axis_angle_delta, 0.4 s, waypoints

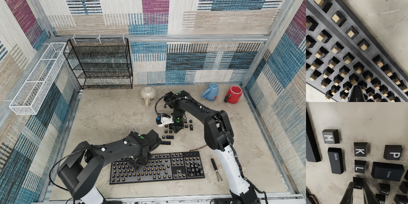R 382 -71 21, -16 2 -99, 99 -7 -16, 15. L 182 120 29, -3 1 -100, 74 -68 -3, 0. Camera -117 55 899, 63 0 -78, -2 -100 -2

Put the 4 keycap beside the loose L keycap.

right position: -0.1 -0.3 -0.2; rotation: -0.72 0.32 0.62 1.3; gripper: 0.0
left position: 0.4 -0.4 -1.5; rotation: -0.62 -0.75 -0.23 1.4
